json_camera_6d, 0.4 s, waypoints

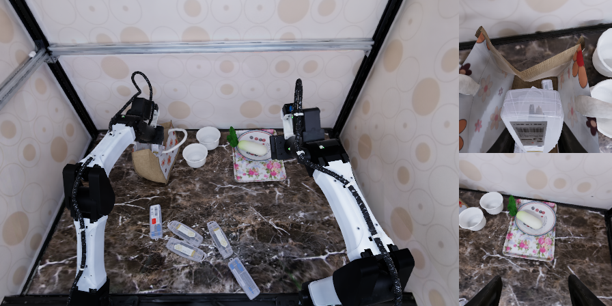R 165 -31 786, -12 -14 98, 98 -15 10, 71. L -289 -61 1023, 6 10 99, 99 9 -7, 42. Camera 882, 0 -65 -76
{"right": {"position": [0.165, -0.031, 0.786], "rotation": [-0.133, -0.979, -0.152, 0.984, -0.149, 0.101], "gripper": 0.071}, "left": {"position": [-0.289, -0.061, 1.023], "rotation": [0.096, -0.991, 0.096, 0.994, 0.090, -0.066], "gripper": 0.042}}

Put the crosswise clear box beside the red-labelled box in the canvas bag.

{"right": {"position": [0.165, -0.031, 0.786], "rotation": [-0.133, -0.979, -0.152, 0.984, -0.149, 0.102], "gripper": 0.072}, "left": {"position": [-0.288, -0.062, 1.023], "rotation": [0.103, -0.990, 0.092, 0.993, 0.097, -0.064], "gripper": 0.015}}
